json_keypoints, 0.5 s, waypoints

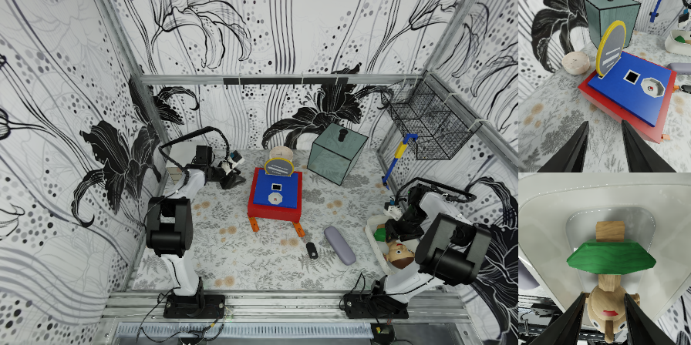R 209 -426 79, -13 3 -99, 8 -100 -4, 55. L 440 166 171, 37 -73 -57, -89 -45 1, 41. Camera -137 80 901, 63 1 -77, 0 -100 -1
{"right": {"points": [225.3, -429.6, 198.0, 206.1, -388.7, 80.7, 212.2, -463.4, 77.6]}, "left": {"points": [396.4, 254.3, 239.9, 413.1, 152.3, 171.6, 467.8, 180.1, 171.1]}}

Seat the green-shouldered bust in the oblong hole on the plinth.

{"right": {"points": [224.5, -436.2, 160.4, 213.4, -394.4, 42.2, 222.4, -469.5, 39.1]}, "left": {"points": [396.4, 254.0, 239.5, 413.6, 152.6, 171.0, 467.0, 179.3, 170.8]}}
